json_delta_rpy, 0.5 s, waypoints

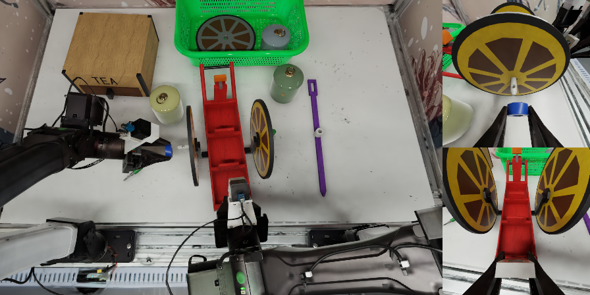R 90 -28 108, 78 11 -62, 12 -99 -3, 32. L 208 133 100, 6 -88 -46, -100 -8 3, 29. Camera -1 0 700, 34 0 -94, 0 -100 0

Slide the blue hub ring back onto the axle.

{"right": {"position": {"x": 0.0, "y": -0.2, "z": -0.1}, "grip": 0.00}, "left": {"position": {"x": 5.5, "y": 1.1, "z": 5.9}, "rotation": {"roll": 0.1, "pitch": -1.2, "yaw": 1.4}, "grip": 0.00}}
